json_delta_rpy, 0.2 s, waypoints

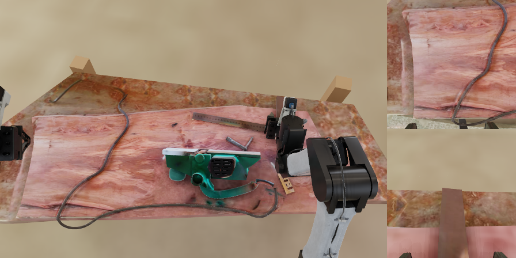R 488 -332 28, 89 -17 -42, -17 -99 3, 64. L 284 354 304, 49 0 -87, -3 -100 -2, 53. Camera -12 -30 893, 47 -1 -88, -3 -100 0

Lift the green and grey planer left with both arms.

{"right": {"position": {"x": -2.1, "y": 1.4, "z": 25.1}, "rotation": {"roll": -0.6, "pitch": 1.0, "yaw": 0.5}, "grip": 1.00}, "left": {"position": {"x": 2.0, "y": -28.5, "z": -18.2}, "rotation": {"roll": 0.3, "pitch": -4.0, "yaw": -10.3}, "grip": 0.49}}
